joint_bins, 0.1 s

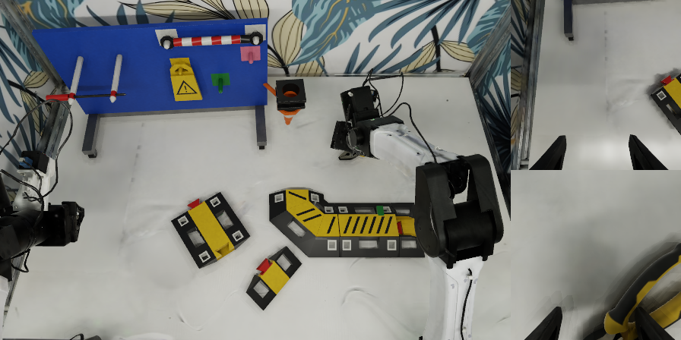R joints 12 127 91 -25 14 25, 520 -229 27, 49 -13 -86, -27 -96 -1, 67. L joints 19 57 58 -57 12 16, 252 357 218, 57 -1 -82, -1 -100 0, 58. Camera -10 -2 861, 48 2 -88, 1 -100 -2

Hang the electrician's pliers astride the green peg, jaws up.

128 128 128 128 129 128 185 128 128 128 128 128 128 164
